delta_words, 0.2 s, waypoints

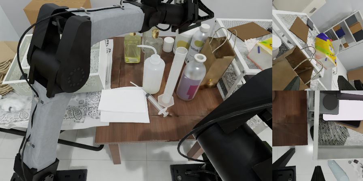R 390 379 233, 11 92 39, 99 -14 4, 0. L 221 280 513, 97 19 15, 24 -79 -56, 59. Camera 554, 2 78 62, 100 -2 0

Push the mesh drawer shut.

R right 15 down 18 near 20 tipaway 2 ccw 4 tipright 1 L left 3 up 16 away 1 tipaway 1 tipright 1 open 1
